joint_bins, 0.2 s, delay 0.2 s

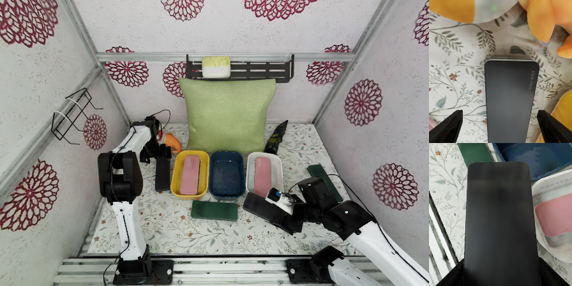R joints 24 48 40 -54 -21 -32, 161 -167 133, 26 49 -83, 88 -47 0, 70. L joints 3 126 107 -65 -2 -8, 446 328 60, 7 3 -100, 16 -99 -2, 86. Camera -57 58 793, 64 0 -77, -1 -100 0

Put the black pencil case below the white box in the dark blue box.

155 178 155 152 173 194 171 128 128 128 128 128 128 255
